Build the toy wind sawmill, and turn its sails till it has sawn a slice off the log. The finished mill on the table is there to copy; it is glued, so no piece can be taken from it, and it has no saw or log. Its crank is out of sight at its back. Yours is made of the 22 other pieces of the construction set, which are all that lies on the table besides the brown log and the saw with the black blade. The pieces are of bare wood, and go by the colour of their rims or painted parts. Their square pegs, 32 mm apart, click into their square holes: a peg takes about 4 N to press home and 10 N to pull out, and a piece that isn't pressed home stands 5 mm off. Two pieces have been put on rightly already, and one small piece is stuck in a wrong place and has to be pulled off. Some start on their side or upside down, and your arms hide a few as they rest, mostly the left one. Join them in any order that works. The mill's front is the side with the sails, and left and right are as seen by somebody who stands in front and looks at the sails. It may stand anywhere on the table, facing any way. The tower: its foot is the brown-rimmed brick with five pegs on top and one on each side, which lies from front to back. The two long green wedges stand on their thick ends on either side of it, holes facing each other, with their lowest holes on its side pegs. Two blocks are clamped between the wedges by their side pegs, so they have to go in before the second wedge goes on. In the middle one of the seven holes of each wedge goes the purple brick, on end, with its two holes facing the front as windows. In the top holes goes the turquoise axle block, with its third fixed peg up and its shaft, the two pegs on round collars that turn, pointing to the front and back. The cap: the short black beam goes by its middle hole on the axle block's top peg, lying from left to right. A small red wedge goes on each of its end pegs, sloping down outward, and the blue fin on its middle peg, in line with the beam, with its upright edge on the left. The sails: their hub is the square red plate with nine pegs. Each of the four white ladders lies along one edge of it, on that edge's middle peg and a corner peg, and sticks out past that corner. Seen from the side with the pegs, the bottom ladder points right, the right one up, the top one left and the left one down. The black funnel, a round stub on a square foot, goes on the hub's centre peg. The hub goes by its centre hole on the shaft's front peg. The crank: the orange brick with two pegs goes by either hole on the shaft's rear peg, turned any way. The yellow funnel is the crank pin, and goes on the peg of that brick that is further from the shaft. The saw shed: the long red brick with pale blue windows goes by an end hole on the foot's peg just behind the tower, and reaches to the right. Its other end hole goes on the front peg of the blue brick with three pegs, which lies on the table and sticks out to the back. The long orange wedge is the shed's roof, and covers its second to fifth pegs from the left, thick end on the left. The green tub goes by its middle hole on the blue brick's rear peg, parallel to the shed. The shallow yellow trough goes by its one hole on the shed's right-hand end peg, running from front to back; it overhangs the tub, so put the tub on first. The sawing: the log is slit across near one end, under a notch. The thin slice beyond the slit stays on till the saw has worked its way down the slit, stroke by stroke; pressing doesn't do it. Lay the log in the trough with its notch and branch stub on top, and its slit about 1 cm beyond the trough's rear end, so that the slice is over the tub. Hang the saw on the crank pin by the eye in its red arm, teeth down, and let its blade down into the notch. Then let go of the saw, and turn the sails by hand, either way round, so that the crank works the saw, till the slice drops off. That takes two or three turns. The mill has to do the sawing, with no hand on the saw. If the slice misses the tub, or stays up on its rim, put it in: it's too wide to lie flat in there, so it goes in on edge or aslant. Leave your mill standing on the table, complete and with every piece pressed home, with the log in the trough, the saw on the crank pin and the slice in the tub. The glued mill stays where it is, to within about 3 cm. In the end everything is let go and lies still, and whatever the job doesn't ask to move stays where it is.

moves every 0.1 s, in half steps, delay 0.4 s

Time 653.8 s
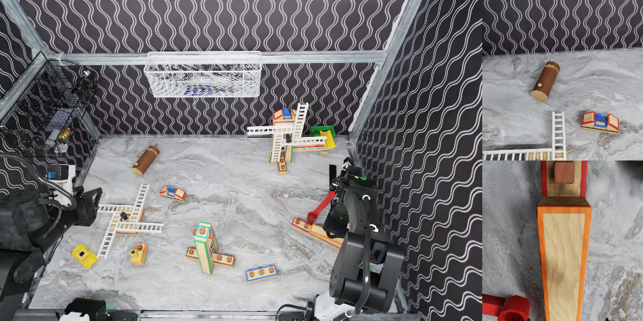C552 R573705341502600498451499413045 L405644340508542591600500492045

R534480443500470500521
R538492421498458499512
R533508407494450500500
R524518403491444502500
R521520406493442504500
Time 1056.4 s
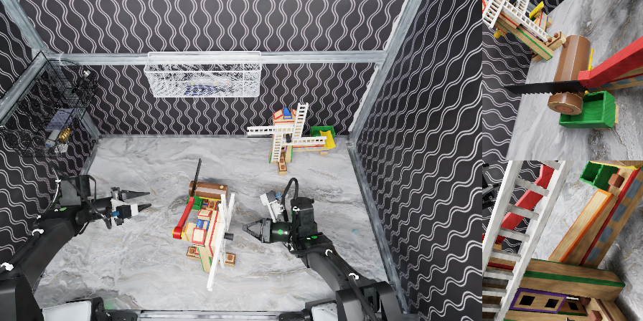C552 R499690336409532525539584536000 L427678352585533541510566425033

R489516489450502501500 L468490473440480492500
R488514491456502501500 L470490471442482491500
R490512491463502500500 L477490471446484492500
R490508489471500500500 L482494474455488492500
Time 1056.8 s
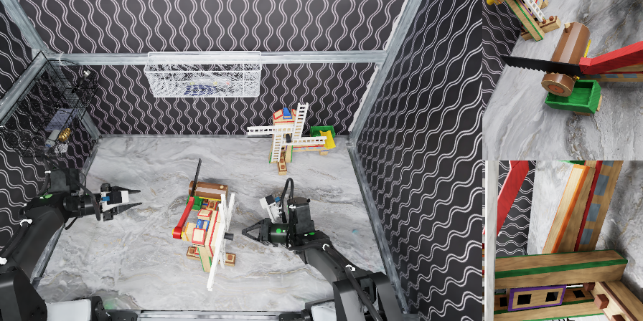C552 R499694335409537519540591513000 L421675352582541540520545413033

R485502494479500503500 L488494476460490494500
R480500499483498502500 L489494478467492493500
R477498500487498501500 L489492480469492494500
R480496505493498502500 L492492485476494496500
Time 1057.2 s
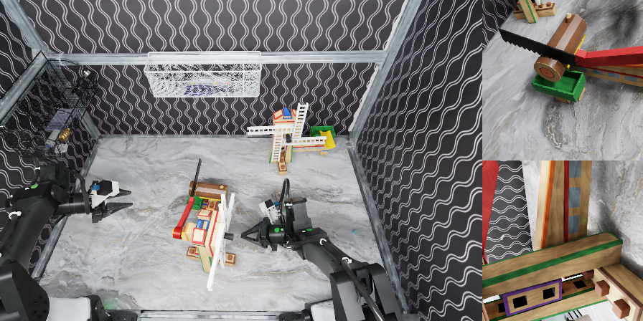C552 R498697334410540515540591494000 L416673349581546537528525408033

R486492507 L491492487476494496500
R489492510 L491492487476494496500
R492492508 L492494492480494497500
R492494506 L496496493486496498500
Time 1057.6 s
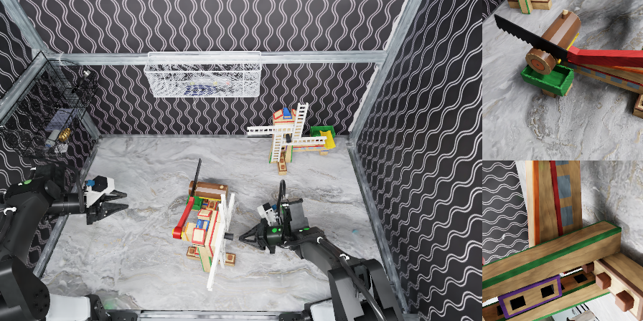C552 R496699332410542510540590484000 L414671347581549534533510406033

R492494506 L499498496490498499500
R492494506 L499496498492498500500
R495494505 L499496498492498500500
R497496503 L498496499494498500500
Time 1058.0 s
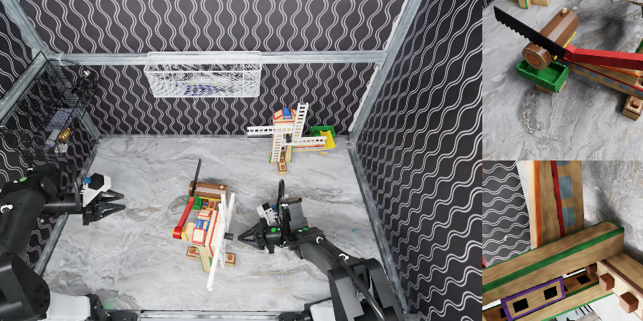C552 R496699333410542511540590483000 L413670345581550532536503407033

hold
hold
hold
hold
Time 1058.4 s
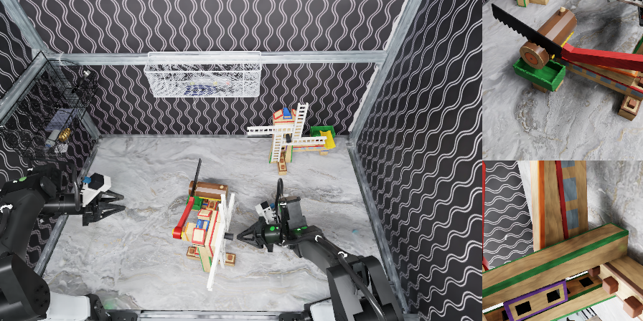C552 R495698334409541510539590484000 L413670345581550532536501407033

hold
hold
R491500495
R481500493499498502500
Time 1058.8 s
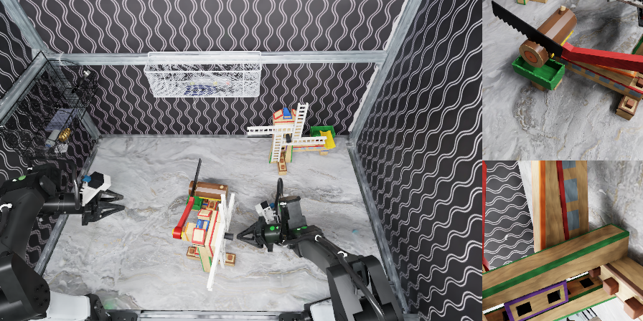C552 R495698334409541510539591484000 L413670345580551531537499407033

R471502494
R468506498
R468512496498506499500
R471516492498510499500
R476522481497514497500
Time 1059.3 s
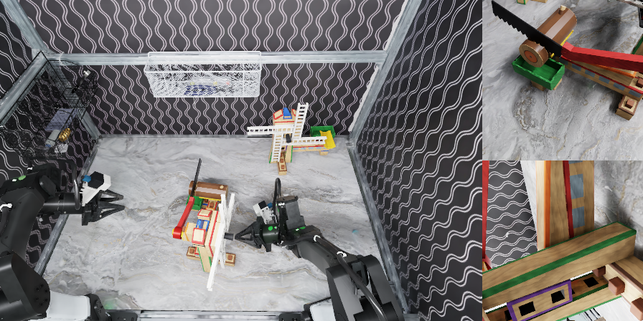C552 R493697333409540509539591485000 L413670345580551531537499407033

R480524476497516497500
R487518465499518498500
R492508461502520501500
R496496451504522501500
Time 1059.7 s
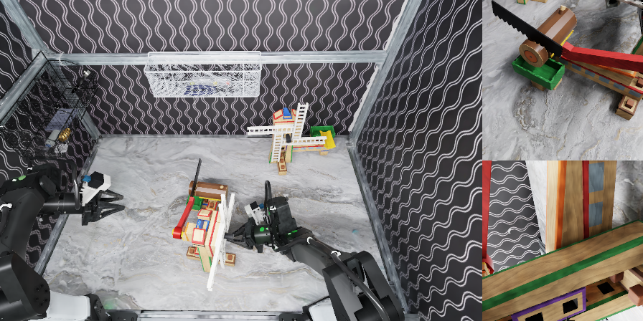C552 R486697331408539507538591486000 L413670345580551531537499407033

R497492448504524501500
R497482441502526501500
R499478442500528500500
R503486457497528497500
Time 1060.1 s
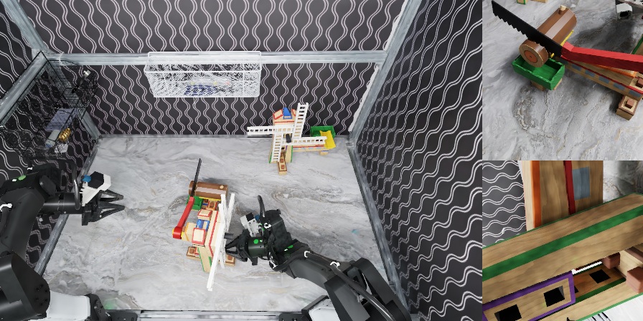C552 R483700323409541510539591483000 L413670345580551531537499407033

R508482461491530494500
R513482458489532489500
R513462458489530489500
R512436470492530492500
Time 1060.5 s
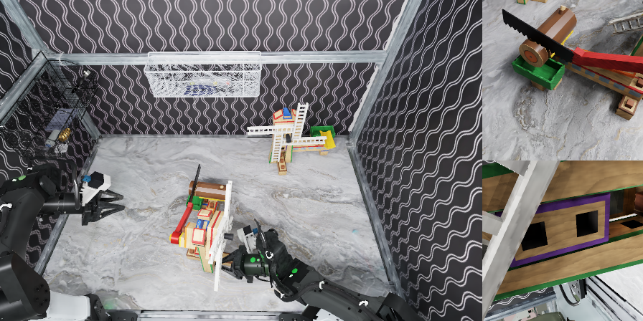C552 R479693310408536515534593487000 L413670345580551531537499407033

R515422500494532490500
R518422511495528488500
R521424528497522489500
R524422535498516491500
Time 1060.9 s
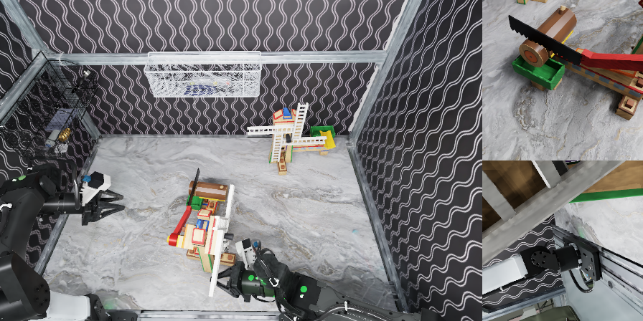C552 R478684299408535518532593484000 L413670345580551531537499407033

R522428547498508491500
R522432558498500491500
R522442566501490490500
R520450565502482492500
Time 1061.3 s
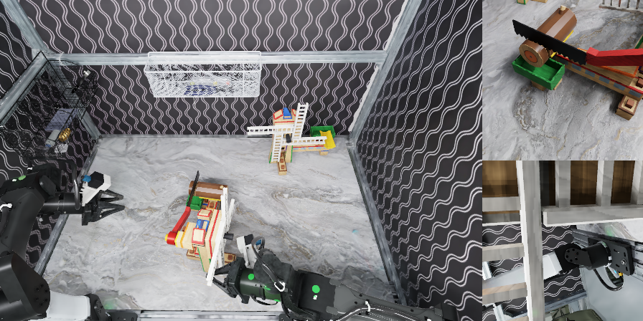C552 R478666298409534525530593480000 L413670345580551531537499407033

R517466560502474494500
R514476556501470496500
R509484536502470499500
R509492536504470499500
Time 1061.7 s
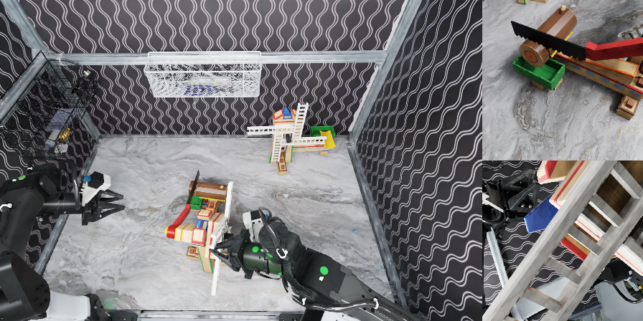C552 R481653311412536530530593477000 L413670345580551531537499407033

R513498543506472502500
R513494543506476502500
R513510551506478502500
R512520549506476502500
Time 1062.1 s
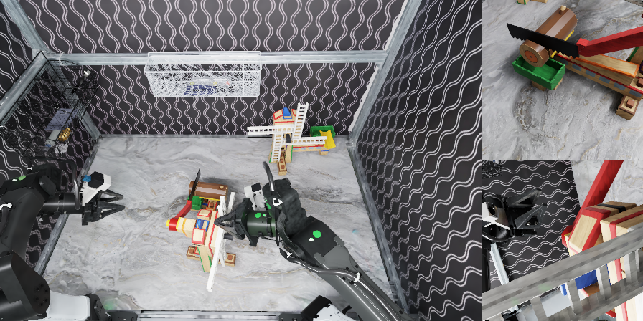C552 R483650324411540522535591477000 L413670345580551531537499407033

R512520540506480502500
R513534543506482502500
R514542541506482502500
R513536537506484502500
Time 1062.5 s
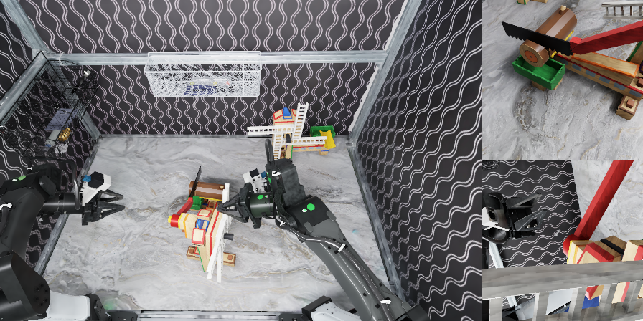C552 R484651334409539513536591480000 L413670345580551531537499407033

R512550534506486502500
R510558525506486502500
R509550519506490502500
R508564515506492502500
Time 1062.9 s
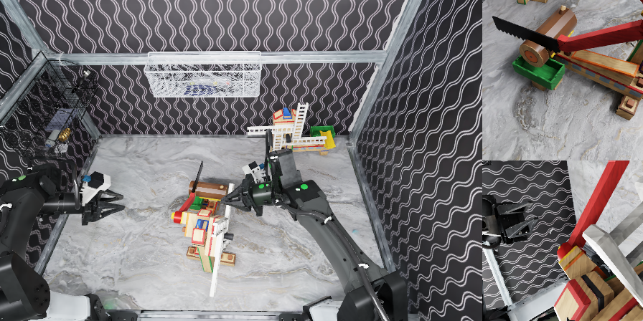C552 R485657343408540507538591483000 L413670345580551531537499407033

R508576508506494502500
R508574502503494503500
R505584495
R503584488503500503500
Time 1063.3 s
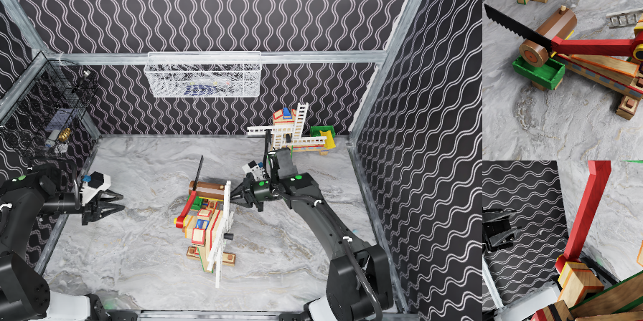C552 R486666348408540503539591485000 L413670345580551531537499407033

R502572484
R498570475504504501500
R498566470504506501500
R496560468504506501500
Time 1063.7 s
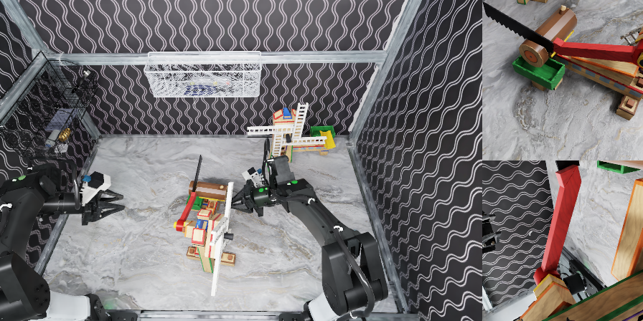C552 R487675349409541501540591486000 L413670345580551531537499407033

R495550457504510499500
R493538455510514501500
R493528457510514501500
R492524452508518500500
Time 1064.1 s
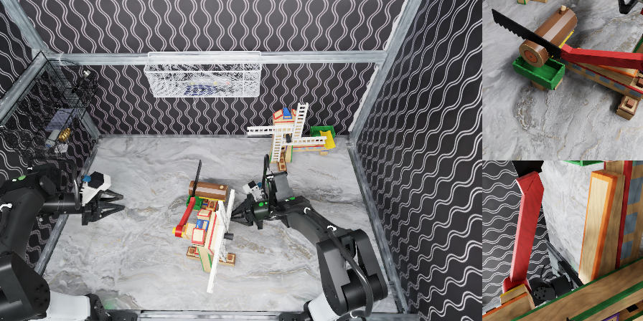C552 R487690344408540501540590484000 L413670345580551531537499407033

R491518450508522502500
R495514451506520502500
R495504449506522502500
R495494451506526502500
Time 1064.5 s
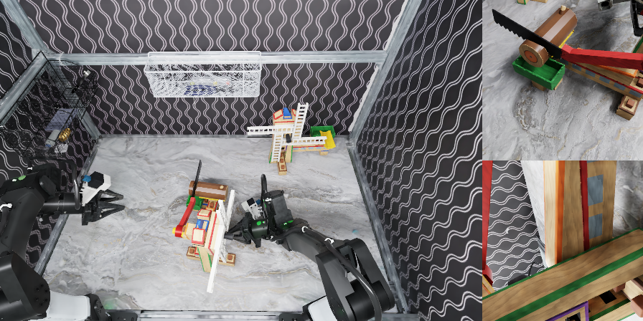C552 R485697335409541503540590483000 L413670345580551531537499407033

R496496451504524501500
R499486450502526501500
R500482452498528499500
R503486457497526497500
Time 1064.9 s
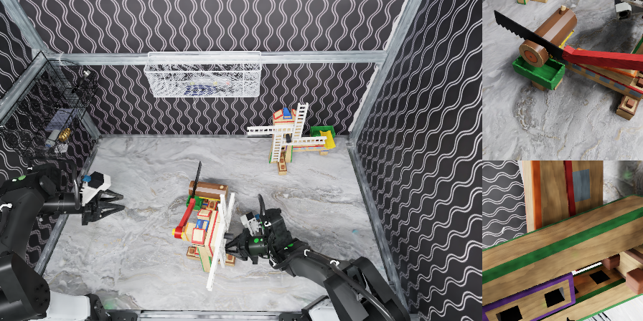C552 R483700323409541509539591483000 L413670345580551531537499407033

R506480454493528496500
R510482453490532491500
R513464452490530489500
R513446466492532490500
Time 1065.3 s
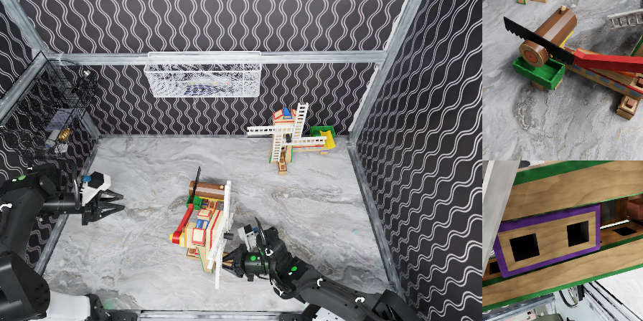C552 R480696313409538515536592485000 L413670345580551531537499407033

R515428498492532490500
R516422509494530490500
R522424527495524488500
R522422533499518489500
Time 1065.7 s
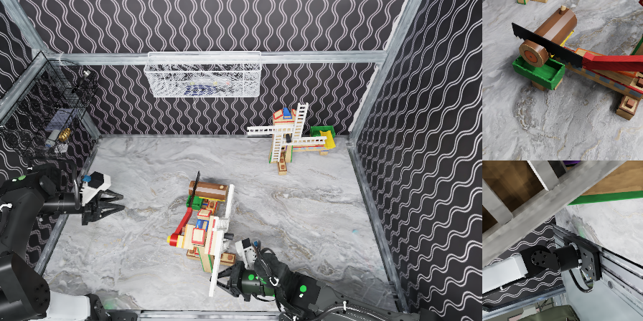C552 R478685299408534518532593484000 L413670345580551531537499407033

R523424546498508491500
R522430556498502491500
R522442564500494492500
R518448563502484492500
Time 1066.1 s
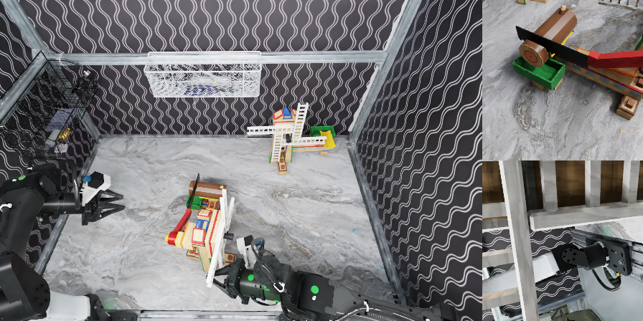C552 R478670297409535524530593480000 L413670345580551531537499407033

R517462560502476492500
R516470558502470494500
R511480536502472499500
R509492536504470499500
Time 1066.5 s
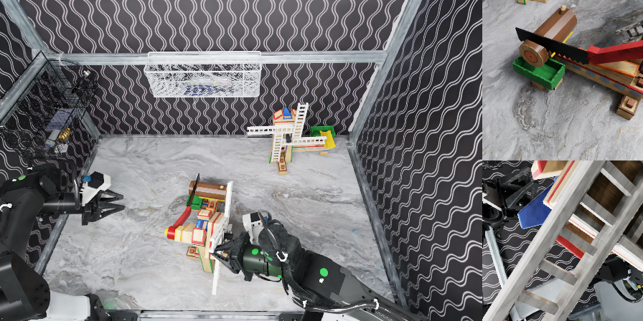C552 R481655308411535530529593477000 L413670345580551531537499407033

R512496540504470501500
R512492540506474502500
R513506551506478502500
R514518547506476502500
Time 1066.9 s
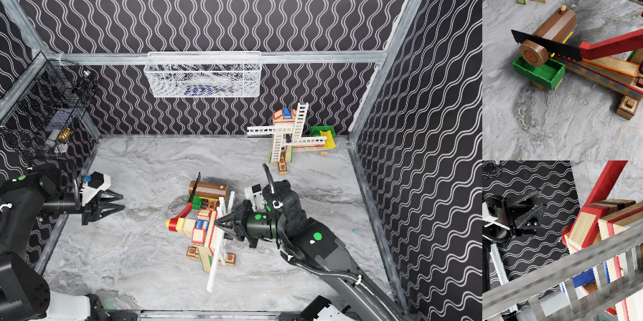C552 R483650323411540523535591477000 L413670345580551531537499407033

R512518540506480502500
R515532545506482502500
R511540542506480502500
R512534539508484502500
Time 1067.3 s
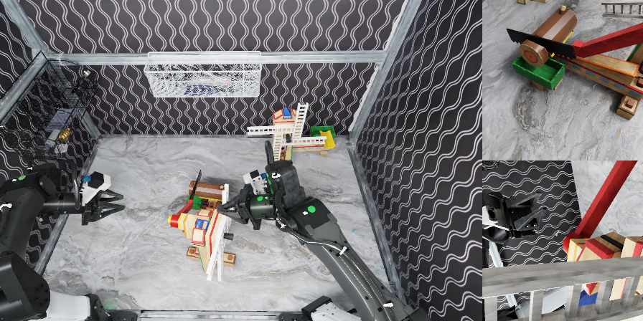C552 R484650332410540515536591479000 L413670345580551531537499407033

R511548536506486502500
R511556528506486502500
R510550523506488502500
R508564517504490501500
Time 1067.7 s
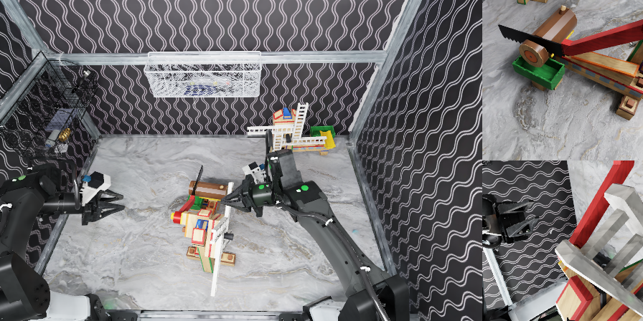C552 R485656342409540507538591483000 L413670345580551531537499407033

R508570510506492502500
R507566504505494503500
R505580495
R505586489
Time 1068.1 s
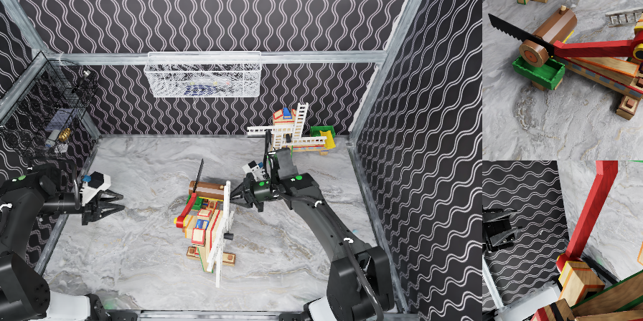C552 R486664348409540503539591484000 L413670345580551531537499407033

R503574488503500503500
R499572479504502501500
R497564474504504501500
R498562470502506501500
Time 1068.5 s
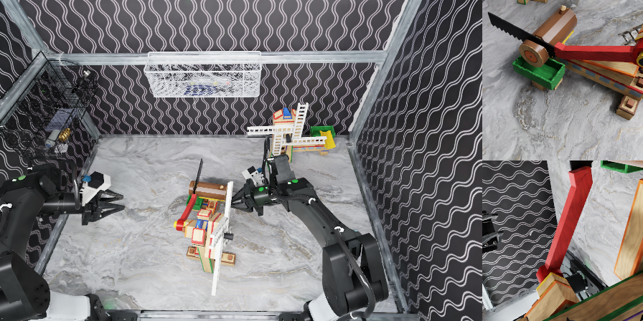C552 R487676349409540501540591486000 L413670345580551531537499407033

R499538481504506501500
R498520483508508502500
R500512484508508500500
R500516477506508500500
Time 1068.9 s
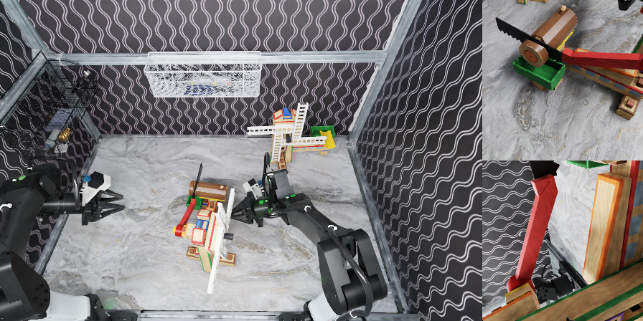C552 R487688345408540501540591485000 L413670345580551531537499407033

R499516479504508499500
R502516484502508499500
R502514484502508499500
R504512486502508499500
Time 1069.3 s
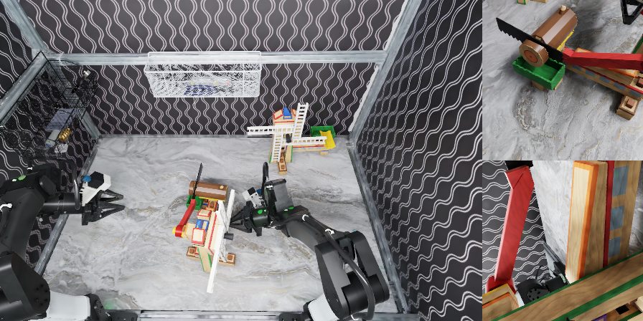C552 R486693342408540503539591485000 L413670345580551531537499407033

R502512484502508499500
R504512485502506499500
R505510489502506499500
R506506493
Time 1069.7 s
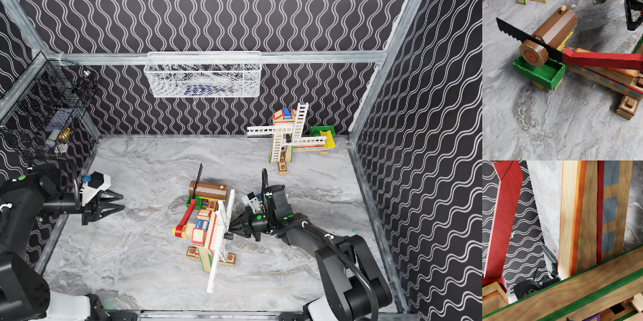C552 R485695339408540505538591485000 L413670345580551531537499407033

R505504495
R506504493
R506506491
R506506491
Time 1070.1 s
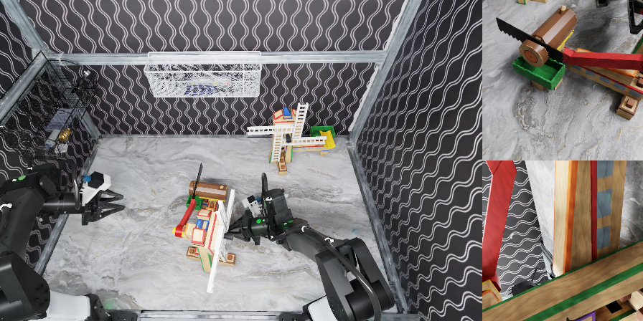C552 R485696337408539507538591484000 L413670345580551531537499407033

R504506493
hold
hold
R499510481500504500500
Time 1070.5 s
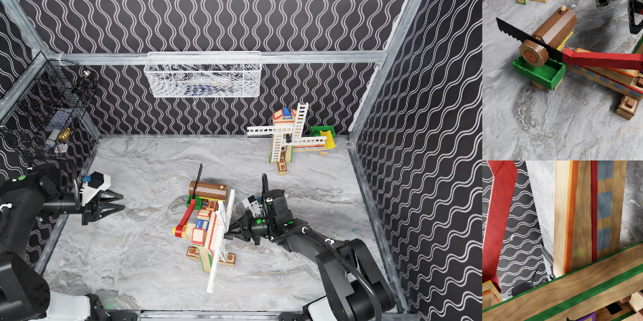C552 R485696337408539508538591485000 L413670345580551531537499407033

R495514465500506500500
R493518457500506500500
R494506478500506500500
R494500490502508501500
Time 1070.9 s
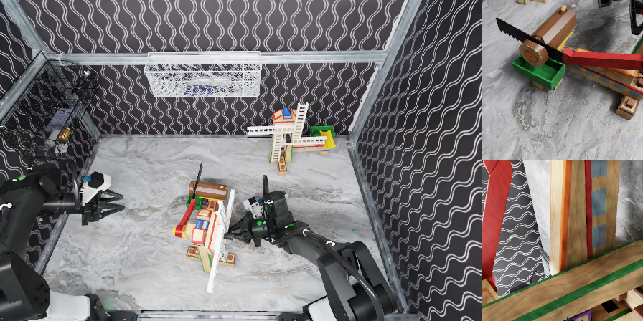C552 R486697337409540509539591485000 L413670345580551531537499407033

R496498493502510501500
R496502484502508501500
R497502487500506500500
R498502493502506501500
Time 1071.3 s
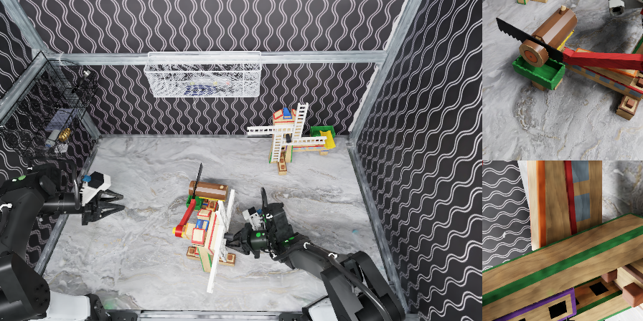C552 R485700329409541510539590483000 L413670345580551531537499407033

R498500493502506501500
R497500489
R497500489499506502500
R497498495
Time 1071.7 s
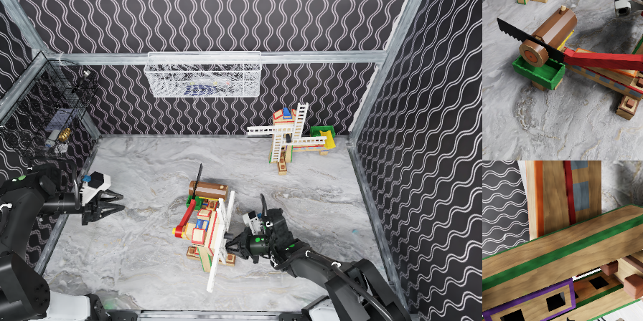C552 R484700326410541512539591483000 L413670345580551531537499407033

hold
R499498504
R499500504
hold
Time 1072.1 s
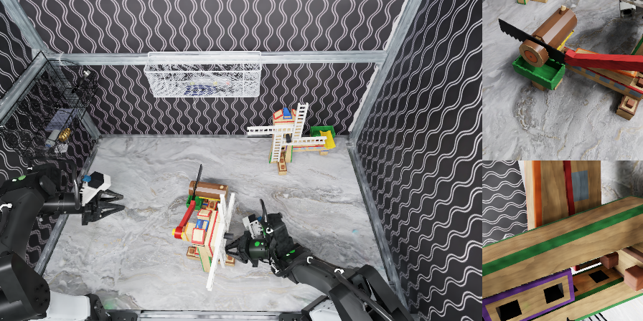C552 R484700324410541514538591482000 L413670345580551531537499407033

hold
hold
R499502487501502498500
R497502474501504498500
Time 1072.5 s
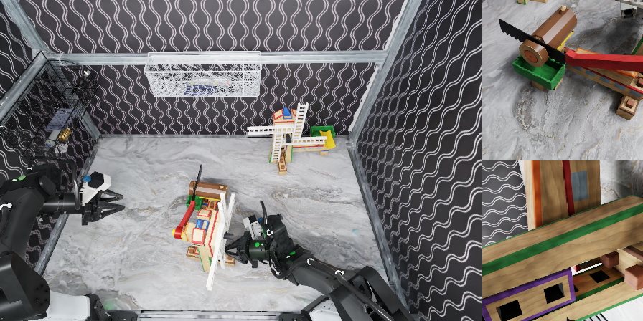C552 R484700324410540516537591481000 L413670345580551531537499407033

R494496459500508500500
R493488455500512500500
R494478453498516499500
R495472451496520499500
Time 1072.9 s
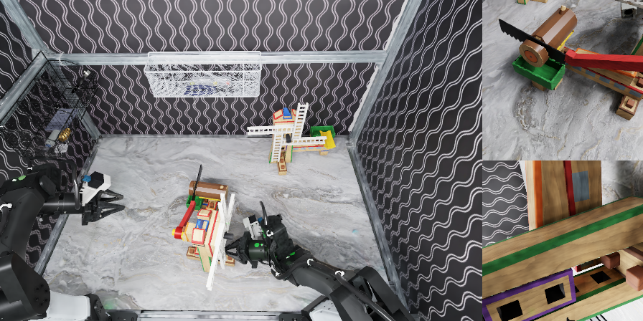C552 R484700323410540516537591482000 L413670345580551531537499407033

R498464446493524496500
R501460442491526494500
R506452454488526491500
R508440471489528489500
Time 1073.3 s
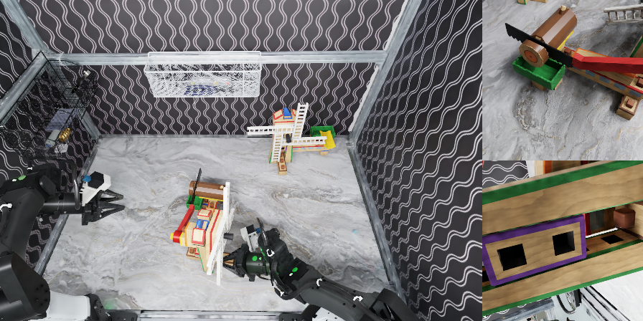C552 R481696313409538518535592484000 L413670345580551531537499407033

R508418494492528490500
R510410503494524490500
R514408518496518491500
R516406527496512491500
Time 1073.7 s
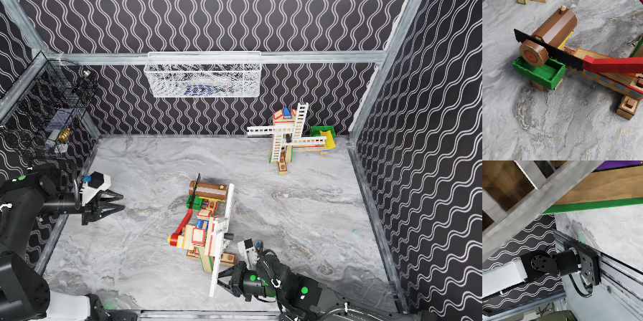C552 R479686300408534521531594484000 L413670345580551531537499407033

R516412540498504491500
R518418548498498491500
R518430557498490491500
R516434556500480492500
